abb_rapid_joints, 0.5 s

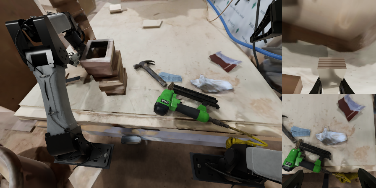R joints -13 78 98 -83 -6 -10, 280 -297 304, 45 0 -89, -2 -100 -1, 92. L joints 18 144 131 -80 14 -90, 464 360 44, 3 -25 -97, 95 32 -5, 29. Camera -21 11 460, 56 9 -82, 10 -99 -5
T_ROB_R: MoveAbsJ [-12.8,78.0,97.7,-83.3,-5.6,-10.3], vmax, fine, tool0;
T_ROB_R: g_MoveTo 92.2;
T_ROB_L: MoveAbsJ [17.9,144.1,131.1,-79.8,14.1,-90.5], vmax, fine, tool0;
T_ROB_L: g_MoveTo 29.2;

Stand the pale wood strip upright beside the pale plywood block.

T_ROB_L: MoveAbsJ [18.8,130.2,119.6,-75.7,-10.5,-68.3], vmax, fine, tool0;
T_ROB_L: g_MoveTo 17.6;
